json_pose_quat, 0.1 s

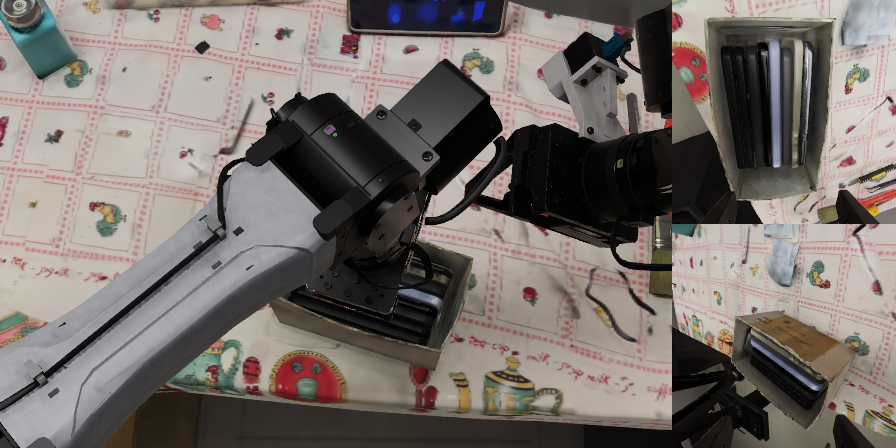R 272 -97 191, 16 63 -76, -2 -77 -64, 60. L 234 6 165, 14 -5 -99, 94 -30 15, 60. Camera 2 -2 861, 35 5 -94, 2 -100 -5
{"right": {"position": [0.272, -0.097, 0.191], "rotation": [0.337, -0.938, 0.035, -0.074], "gripper": 0.060}, "left": {"position": [0.234, 0.006, 0.165], "rotation": [0.063, 0.805, 0.588, 0.043], "gripper": 0.060}}

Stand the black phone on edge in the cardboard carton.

{"done": true}
